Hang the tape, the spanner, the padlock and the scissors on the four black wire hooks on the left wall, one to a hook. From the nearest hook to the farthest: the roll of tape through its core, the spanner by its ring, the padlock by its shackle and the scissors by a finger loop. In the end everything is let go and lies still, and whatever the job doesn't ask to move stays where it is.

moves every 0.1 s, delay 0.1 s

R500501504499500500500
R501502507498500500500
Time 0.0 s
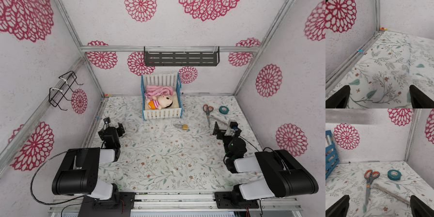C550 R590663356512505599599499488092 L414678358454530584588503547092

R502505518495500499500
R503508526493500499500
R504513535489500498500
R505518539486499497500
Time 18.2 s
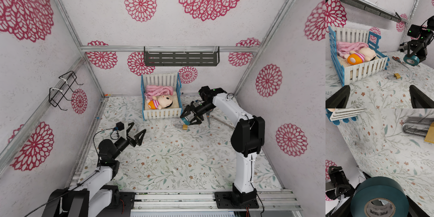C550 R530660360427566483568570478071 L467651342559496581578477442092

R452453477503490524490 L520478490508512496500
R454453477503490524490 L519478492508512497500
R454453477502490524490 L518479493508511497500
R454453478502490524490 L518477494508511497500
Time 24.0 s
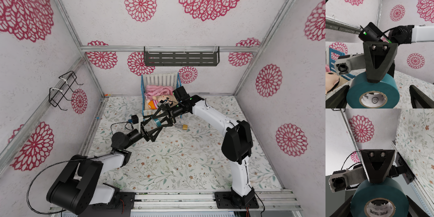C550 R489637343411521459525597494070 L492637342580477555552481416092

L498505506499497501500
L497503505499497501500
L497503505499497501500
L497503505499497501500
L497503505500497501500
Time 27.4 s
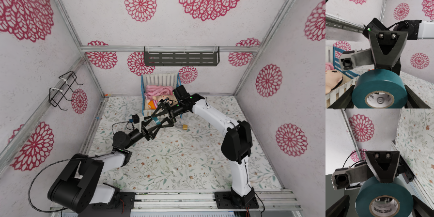C550 R489636343412522458526597496091 L492639344579479558555481418071

R524506511501501499500 L482500495499494500490
R530509511504501498500 L474498496499489501490
R534511512506502497500 L469498498498486501490
R538515511508502495500 L464499503497481502490
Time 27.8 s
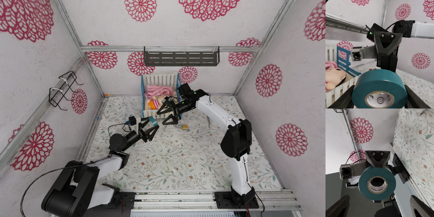C550 R495635347411524461526597499091 L488638342577479560557481420071

R540518512510503494500 L460501508496476503490
R541521513513502493500 L459503511494473503490
R541524512515502492500 L457506513493471503490
R528519506511501494500 L467511513493478503490
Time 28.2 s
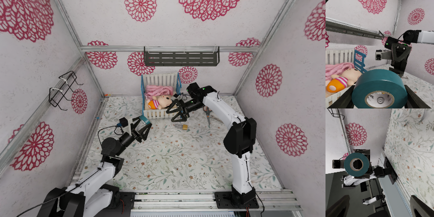C550 R507638352411531468530595509091 L478633341565478573570482431071

R529519505511501493500 L466514514492477504490
R532515506513501493500 L464514514491476504490
R526508503511501495500 L469509510494480503490
R531506505513502494460 L466503509496478503490
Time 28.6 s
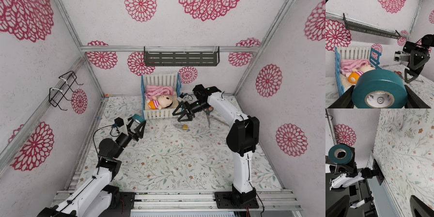C550 R518647357413542475538590520091 L468634343547484587584480450071

R534506506515501493460 L463501510496476503490
R527502504514501494470 L469500509496479503490
R531505507515500493490 L466494508498478503490
R533508508515500492495 L463491509498476503490
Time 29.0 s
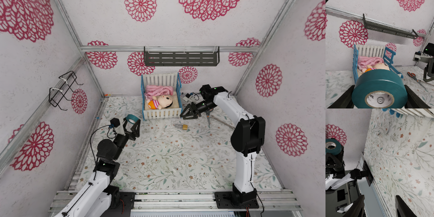C550 R527651360416550482544585530045 L460636344531489594592479467071

R527506505513500493500 L469489507499480503490
R532507507513500492500 L466487506500479503490
R534508508514499491500 L464487506499477504490
R528504506512499493500 L468487505500480503490
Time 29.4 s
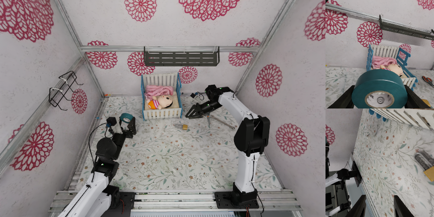C550 R536655364420559489551577539042 L452635346514493599597481485071

R532507507512499491500 L466485505500478503490
R534509507513499490500 L463485505500477503490
R529507505511499491500 L468486504500480503490
R533508507511499490500 L466486504500479503490
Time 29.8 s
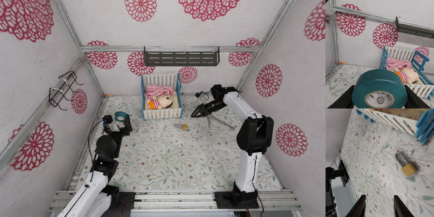C550 R545659367425566495557567547042 L444633347495495600598483504071

R535509509512498489500 L463488504499477503490
R529507507511498491500 L467488504499480503490
R532509509511498490500 L465487503499478503490
R535512510510497488500 L464486503499477503490
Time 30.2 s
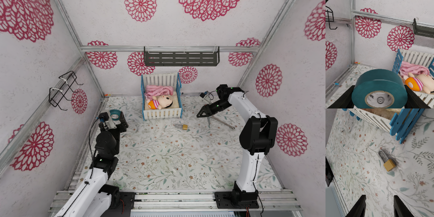C550 R555663371432573502562556554042 L436632349478497597596485522071

R531511508508497489500 L468487502499480503490
R534514509508497488500 L466488502499479503490
R536517512508497487500 L464488501499477503490
R531517511506497489500 L468488501499480503490
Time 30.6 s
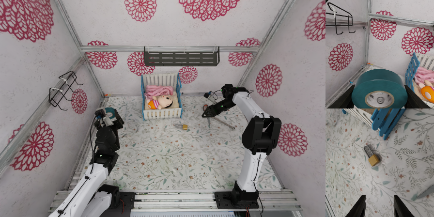C550 R565666374441580508566543561042 L428630350460498592591487539071

R534520513506497488500 L467487500499479503490
R536522514505496487500 L465485499499478503490
R533520512504497488500 L469486500499480503490
R536521513504497487500 L468488500498479503490
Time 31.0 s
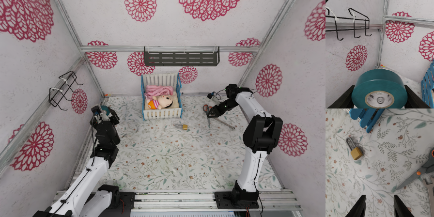C550 R575670378450586512569531566042 L419629351444499583583490555071

R538522513503496487500 L467489499498478503490
R533519512503496488500 L469489499498480503490
R536521512502496487500 L467488499498478503490
R535521509501496487500 L467487498498478503490
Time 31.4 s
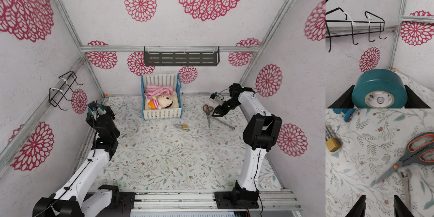C550 R585675383461591515569518570042 L411627352430500572571494570071

R530518509501496489500 L471487499499480503490
R528518506500497490500 L472489497499481503490
R524516505499497491500 L475490497499483502490
R521514505499498492500 L476488497500484502490
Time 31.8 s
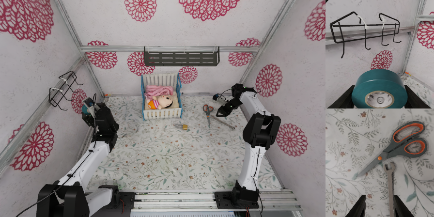C550 R594679386471594516568509573042 L403626353419500558558498581071

R517512504499499494500 L481488497501487502490
R515512501498499495500 L484490497500488502490
R513511500498499496500 L486491498500490502490
R512511500498500496500 L487491498500490502490
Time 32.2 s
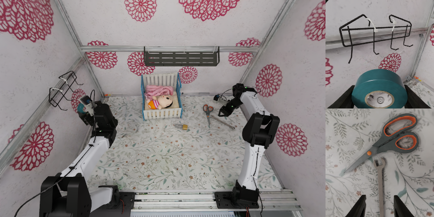C550 R598681388476596517567503575042 L399625353413500550550499587071

R511511499498500497500 L487491498501491501490
R510510500498500497500 L489492498501492501490
R509510500498500498500 L489492498501493501490
R509510501498500498500 L490493498500493501490
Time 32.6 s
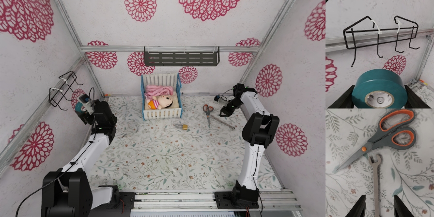C550 R601683389480596517565500576042 L396624353410499544544500590071

R507509499 L491493499500494501490
R505508498 L493493499500495501490
R504507497497502500500 L495494499500496501490
R503507497497502500500 L495495499500496501490
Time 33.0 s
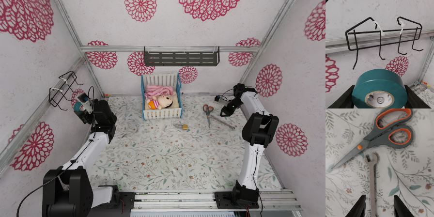C550 R602683389481597517564499577042 L395623353409499541541500591071

R503507497497502500500 L495495499500497501490
R502506495497502500500 L496495499500497501490
R501504496 L497495499
R500502497 L498496499
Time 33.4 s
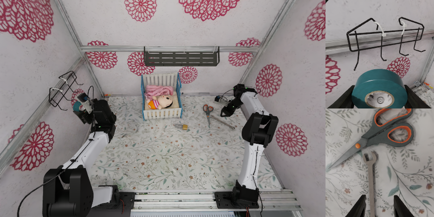C550 R603684389482597517565499576042 L394623352408499539539500592071

R499502497 L499498500
R499502498
R499502498
R499502498
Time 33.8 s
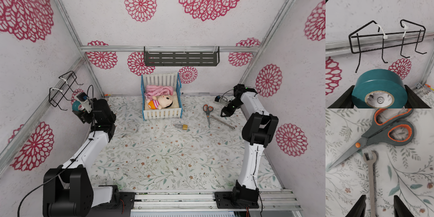C550 R603685389482597516565500576042 L394622352408498538538500592071

R499502498
hold
hold
R500498501
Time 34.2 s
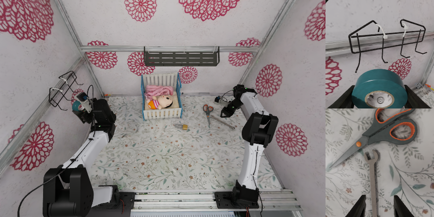C550 R603685388481597515566501575042 L394622352408498538538500592071

R500498501
R500498501
R500498501
R500498501
hold
R500498501
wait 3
R500499501 L498500499
R500500501 L497500498500499500490
R500501500 L495499496
R499503500 L493498494500497500490
R499503499 L494498494
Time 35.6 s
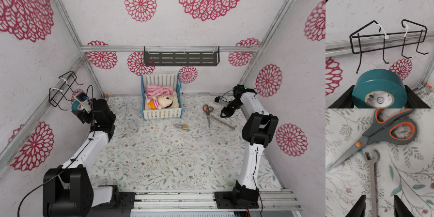C550 R603686388481597515566501575042 L393622352407498537537500593071

R499503499 L494497493501497500490
R500502500 L494497493
R500500500502499500500 L494497492500497500490
R500498501 L493496491500497500490
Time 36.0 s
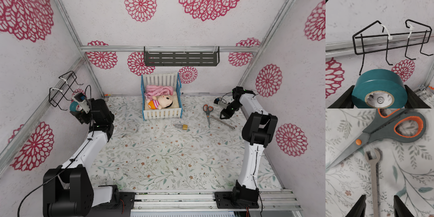C550 R603689387481597513566503575042 L392622351407498536536500593071

R499497501503499500500 L493495491500497500490
R499496501503499500500 L493495490500497500490
R499495501503499500500 L494495490500496500490
R499494501504499500500 L494494489501496500490
